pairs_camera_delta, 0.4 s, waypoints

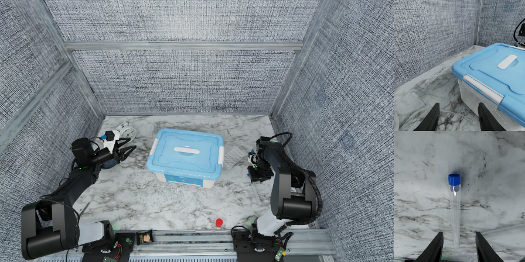R 286 239 870, 2 70 72, 99 -13 9, 39. L -294 55 808, 76 -40 52, 64 61 -47, 49. Camera 877, 0 -64 -77

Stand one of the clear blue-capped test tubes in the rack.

R: position x=+0 y=+21 z=-2 rotation rx=-4.4 ry=+0.7 rz=-0.5 grip=+1 | L: rotation rx=-0.9 ry=+0.3 rz=+0.2 grip=+1
